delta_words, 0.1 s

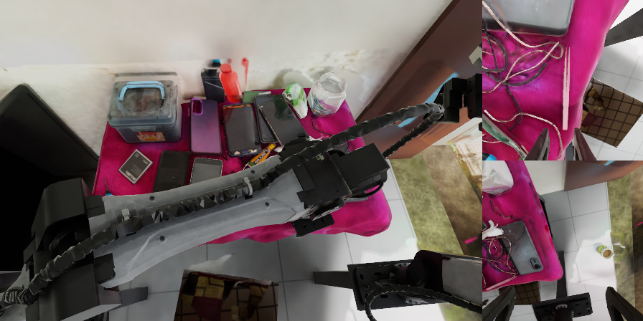R 383 345 235, 4 97 23, 99 0 -15, 92. L 140 495 118, 21 97 10, 32 2 -95, 26. Camera 558, 3 91 41, 100 -4 0

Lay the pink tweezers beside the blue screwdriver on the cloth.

R right 0 open 1 L left 3 down 19 near 5 tipnear 2 cw 2 tipleft 4
